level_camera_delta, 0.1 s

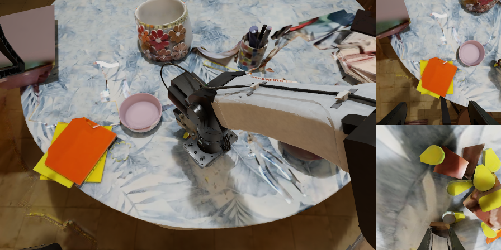R 41 543 199, 0 100 0, 78 0 63, 18. L -278 253 229, 3 90 43, 100 -1 -5, 71. Camera 556, -1 89 46, 100 1 0

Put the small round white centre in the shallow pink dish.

R497481507504502502482 L532524500486499501459
